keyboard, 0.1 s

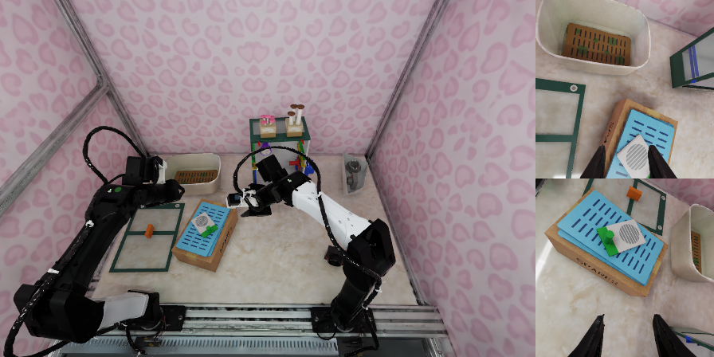R -78 669 433, -69 72 10, -22 -33 92, 45. L -306 646 480, 18 77 61, 95 -30 9, 39. Camera 880, 0 77 64, 100 0 0

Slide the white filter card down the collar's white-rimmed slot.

R> a14 f1 s4 k3 l1 x5 L> a13 r2 s5 k1 e1 j2
